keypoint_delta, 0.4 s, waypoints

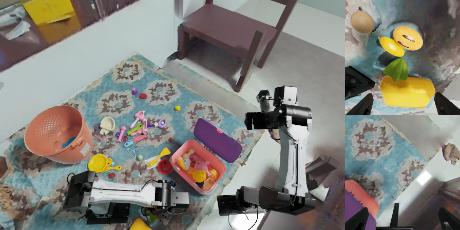R 349 669 397, -1 89 45, 100 -1 3, 95. L -79 877 84, -16 98 -13, 82 6 -56, 84. Camera 979, -1 84 54, 100 1 0

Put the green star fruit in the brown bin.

R500500500 L491505499491504499485493505
